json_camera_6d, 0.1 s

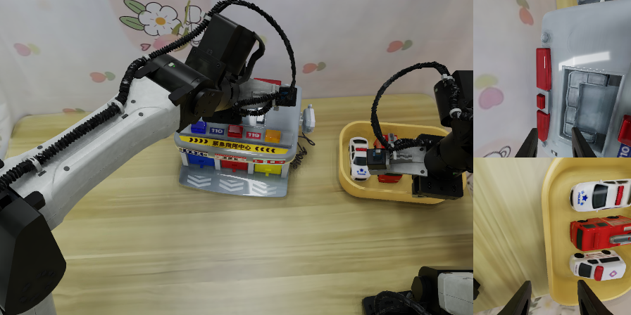R 326 43 705, 1 36 93, 14 -92 36, 47. L 0 -120 698, 24 -18 95, -6 98 20, 33. Camera 752, 0 -48 -88
{"right": {"position": [0.326, 0.043, 0.705], "rotation": [-0.990, -0.128, 0.055, 0.140, -0.923, 0.358], "gripper": 0.047}, "left": {"position": [0.000, -0.120, 0.698], "rotation": [0.968, 0.109, -0.224, -0.065, 0.978, 0.197], "gripper": 0.033}}

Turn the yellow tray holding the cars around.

{"right": {"position": [0.326, 0.050, 0.709], "rotation": [-0.994, -0.093, 0.051, 0.105, -0.925, 0.365], "gripper": 0.046}, "left": {"position": [0.013, -0.114, 0.710], "rotation": [0.957, 0.154, -0.247, -0.106, 0.974, 0.199], "gripper": 0.032}}
